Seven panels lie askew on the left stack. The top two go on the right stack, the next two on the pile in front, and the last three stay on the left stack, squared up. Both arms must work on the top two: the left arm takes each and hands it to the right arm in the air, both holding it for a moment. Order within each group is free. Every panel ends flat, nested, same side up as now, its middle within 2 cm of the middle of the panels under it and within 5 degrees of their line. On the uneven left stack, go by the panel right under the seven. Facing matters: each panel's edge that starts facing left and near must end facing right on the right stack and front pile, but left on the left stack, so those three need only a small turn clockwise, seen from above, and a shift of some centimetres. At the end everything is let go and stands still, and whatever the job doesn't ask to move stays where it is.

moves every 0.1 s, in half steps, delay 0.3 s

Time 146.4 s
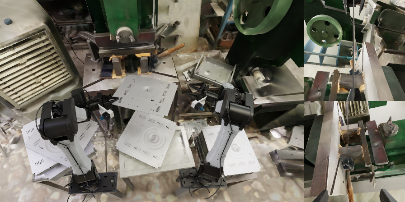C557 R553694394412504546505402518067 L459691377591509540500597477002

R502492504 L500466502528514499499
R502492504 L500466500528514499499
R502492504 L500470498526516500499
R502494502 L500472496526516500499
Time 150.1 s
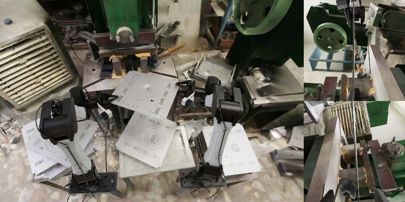C557 R534693395404503527502402520050 L459688377593505535499599487002

R469516489496492502500
R471516489494492499500
R471516489494492499500
R477516490496494500500
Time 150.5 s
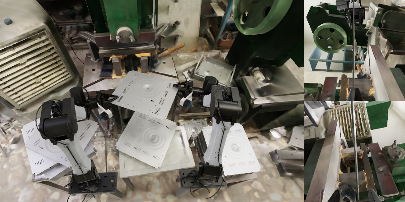C557 R531693395403503525502402520038 L459688377593505535499599487002

R481510492
R485510493498496500463
R486510495498496500463
R487510493498496500484
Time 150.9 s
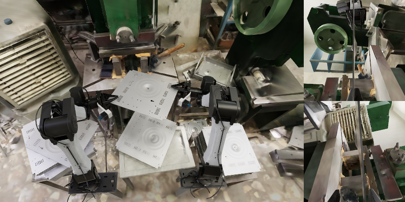C557 R528694394403503522502402522038 L459687376594505534499599489002

R487514491492498501500 L500496502508500503498
R487514491490498501500 L500494502508500503498
R487516491490498501500 L498494502508500503499
R487516491488498501499 L500496502508500503499
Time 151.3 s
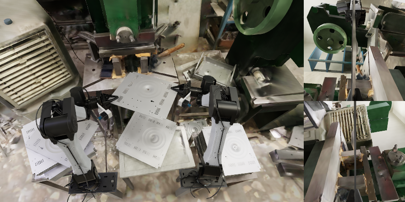C557 R528693395403503522501402518002 L459688376594505534500599486002

R487516491488498501499 L500496502508500503499
R487516491488498501499 L500494502508500503499
R487516491488498501499 L500494502508500503499
R487516491488498501499 L500494502508500503499
R487516491488498501499 L500494502508500503499
R487516491490498501499 L500496502508500503499
R489514491490498501499 L500494502508500503499
R489514491490498501499 L500494504508500503499
R491514491490498501499 L502494504508500503499
